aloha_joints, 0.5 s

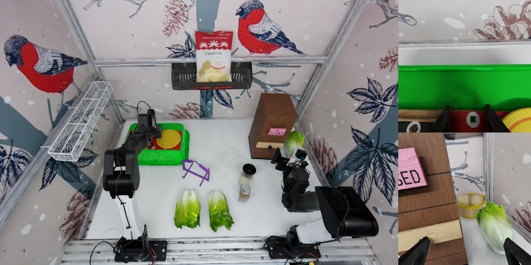R joints -1 85 11 73 14 7, 361 -352 161, 97 -26 -1, -26 -96 -14, 93. L joints 1 116 84 -8 2 2, 561 308 118, 76 -2 -65, -3 -100 -1, 40. Camera -130 67 884, 66 0 -75, -2 -100 -1
[0.019, 2.019, 1.461, -0.133, 0.043, 0.028, 0.44, -0.025, 1.478, 0.200, 1.277, 0.240, 0.131, 1.00]

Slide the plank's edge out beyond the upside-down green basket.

[0.021, 1.956, 1.575, -0.387, 0.038, 0.025, 0.43, -0.025, 1.478, 0.200, 1.277, 0.240, 0.131, 1.00]
